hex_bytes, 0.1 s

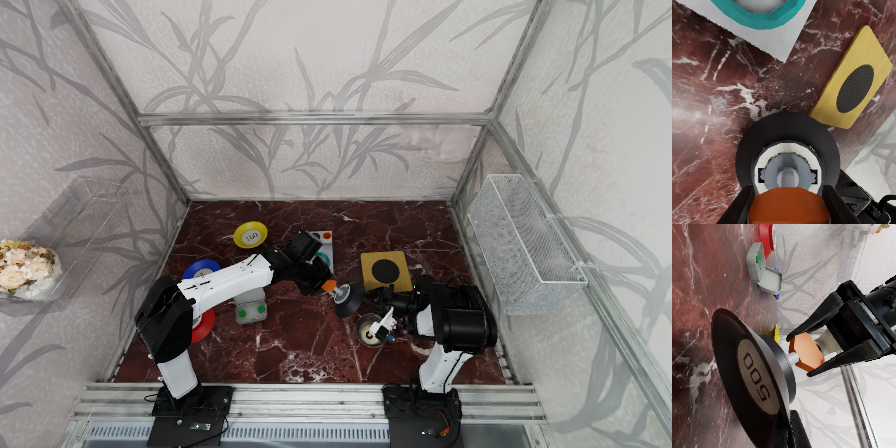R 72 802 368, -96 7 25, -7 -100 4, 3. L -30 784 400, 53 84 15, 68 -52 51, 43. Camera 905, -1 78 63, 100 1 0

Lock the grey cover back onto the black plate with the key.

800800800800800800FFF7FE80180B800800800FFF
